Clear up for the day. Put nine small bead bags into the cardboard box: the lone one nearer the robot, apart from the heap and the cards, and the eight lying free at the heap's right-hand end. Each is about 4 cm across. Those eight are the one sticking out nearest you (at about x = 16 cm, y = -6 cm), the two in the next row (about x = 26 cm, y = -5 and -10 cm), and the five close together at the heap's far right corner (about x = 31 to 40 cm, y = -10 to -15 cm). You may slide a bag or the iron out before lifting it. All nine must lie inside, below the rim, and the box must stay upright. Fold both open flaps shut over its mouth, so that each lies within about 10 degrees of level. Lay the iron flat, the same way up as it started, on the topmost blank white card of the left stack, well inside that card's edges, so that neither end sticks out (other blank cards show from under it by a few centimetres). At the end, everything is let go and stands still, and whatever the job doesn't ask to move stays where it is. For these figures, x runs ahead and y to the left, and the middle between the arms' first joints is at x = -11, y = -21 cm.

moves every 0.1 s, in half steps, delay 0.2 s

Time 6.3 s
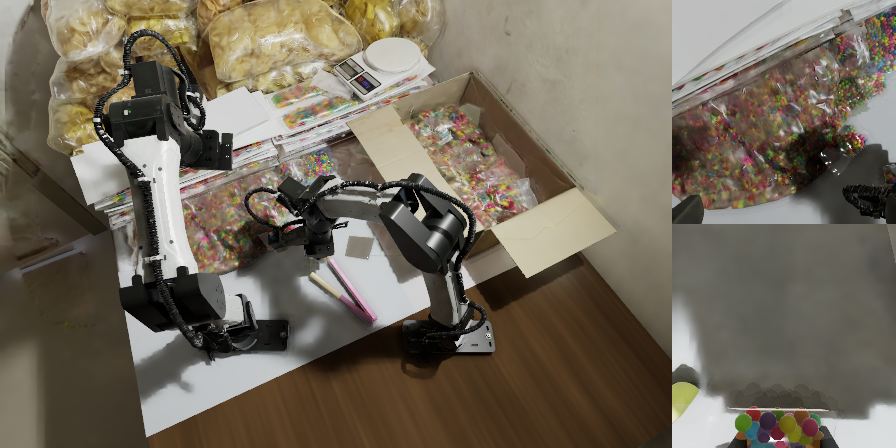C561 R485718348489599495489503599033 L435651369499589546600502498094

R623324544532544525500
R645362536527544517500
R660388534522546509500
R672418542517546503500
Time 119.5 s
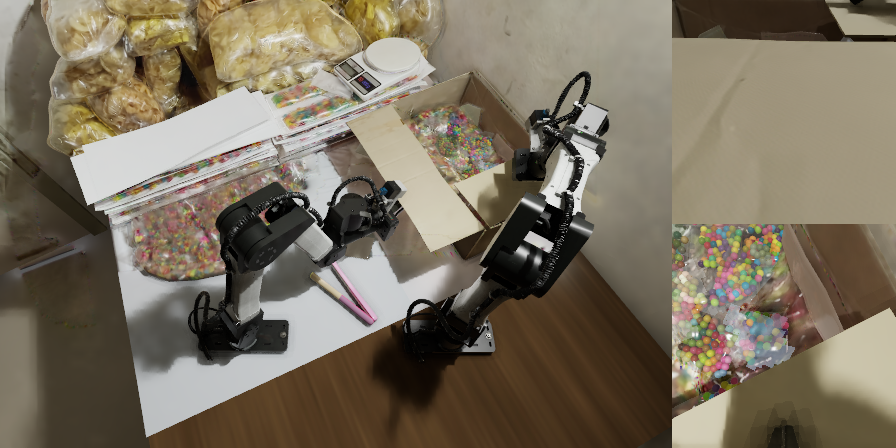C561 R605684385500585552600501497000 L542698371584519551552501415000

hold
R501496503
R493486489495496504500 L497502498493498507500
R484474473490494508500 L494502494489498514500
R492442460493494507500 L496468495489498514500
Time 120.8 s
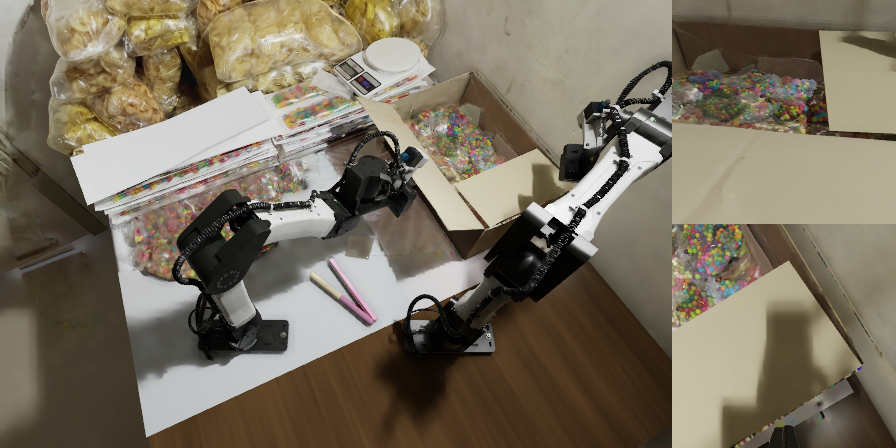C561 R618661365504587550599502487000 L550674374581532548551499414000

R486472484507492497500 L566492534479496537500
R484484492506492499500 L569530536477496540500
R484484495507494497500 L570550535476496542500
R486482496508494498500 L569564534479496541500
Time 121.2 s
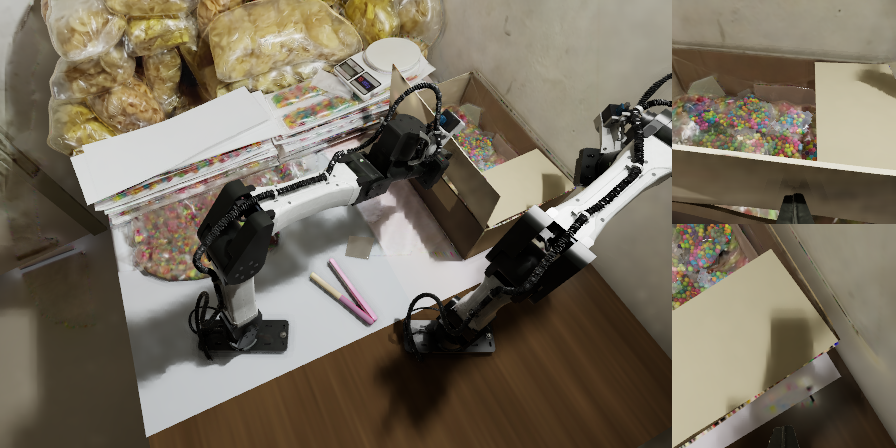C561 R619659362504587550599502487000 L564662380578542546551499414000

R488482497508494498500 L566574534481496538500
R488484497507496497500 L560586533484496533500
R490488496 L555592532489496526500
R495494497 L539594524490496520500
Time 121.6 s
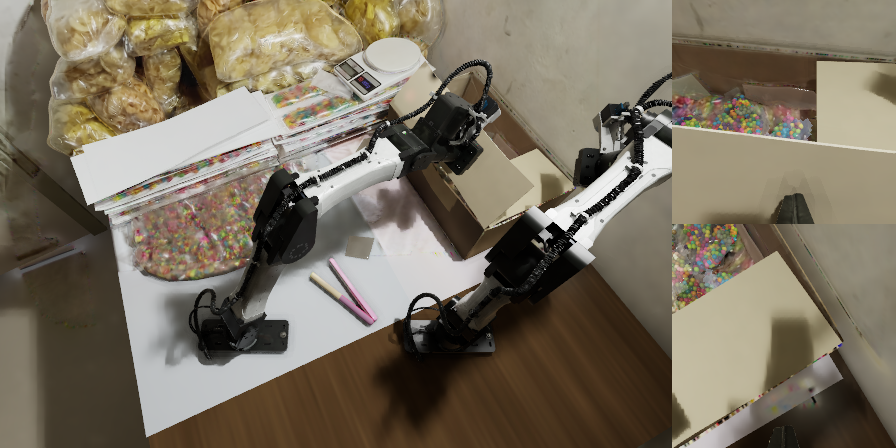C561 R618657362504585552599502489000 L579667387572555542551500414000

L526590519492496516500
R500508500 L505582508493496515500
R501510498 L493572503494496513500
R500510500 L490552501496496510500
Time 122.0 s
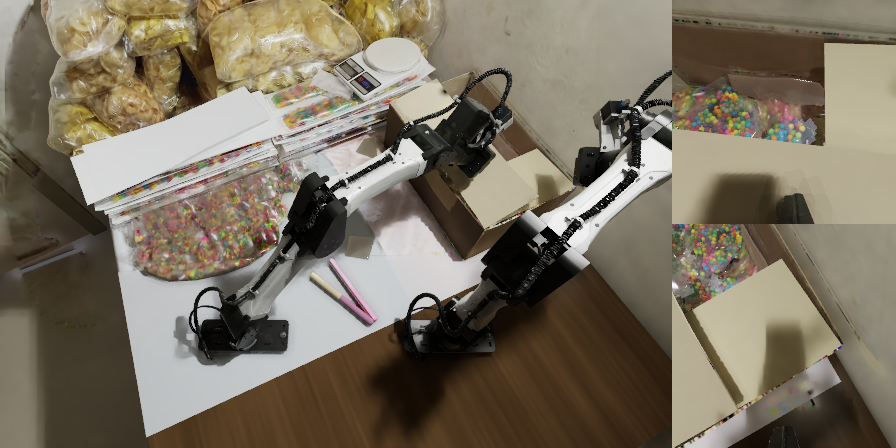C561 R617656361505584553599501490000 L585679390568561540551500414000

R503508499 L492540502497496508500
R502506501 L495520504
R502504501 L495522504
R502504501 L495522504
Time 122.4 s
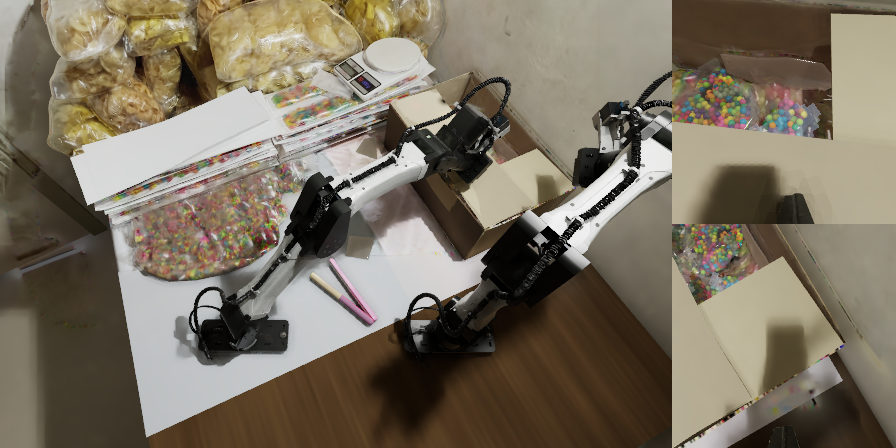C561 R617656361504585553599501490000 L585683390566564539551500414000

L495522504
L493522503
L493520503
L493520500
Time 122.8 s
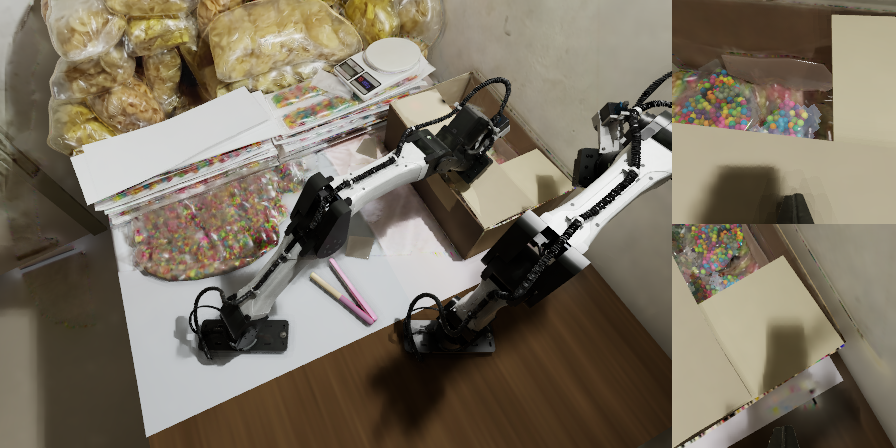C561 R617656361504585553599501490000 L585683390566563540551500414000

L491520499497498505500
L491522499496500507500
L491520499496500507500
L491520499496500507500
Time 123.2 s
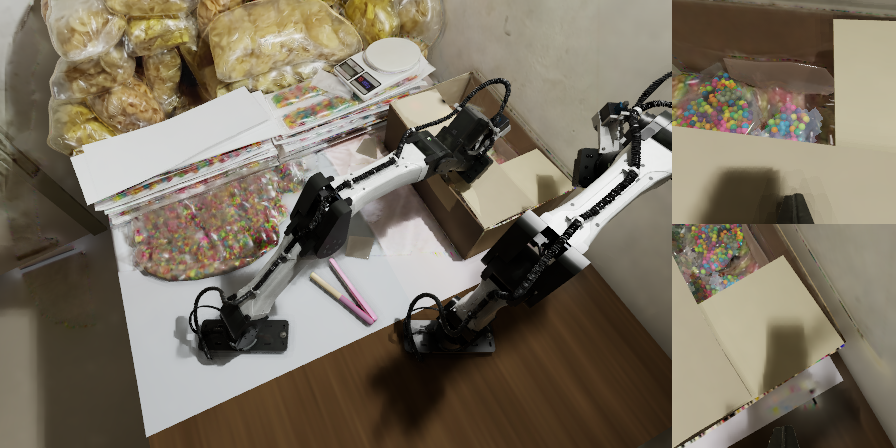C561 R617656361504585553599502490000 L585683390567562541552501414000

L491520499496500507500
L491520499496500507500
L492520497496500507500
L492520497496500507500
L493518496496500507500
L495516497497500505500
L495516497
L495516497
L495516497
L495516497
L495514497
L495514497
L486498489497502508514
L474482481498506511506
L452456463502518515505
L428432445505528518500
